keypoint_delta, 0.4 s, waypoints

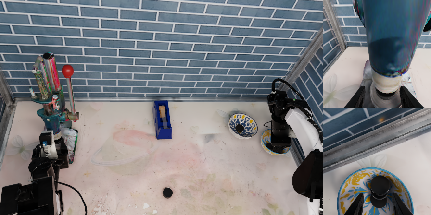R 594 820 554, 48 88 3, -20 15 -97, 44. L -249 815 474, -16 18 97, 99 0 17, 54. Camera 888, 11 77 63, 99 -14 0

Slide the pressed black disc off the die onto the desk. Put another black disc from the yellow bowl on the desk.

R510524502497503492500498500 L500506510506507500497508499
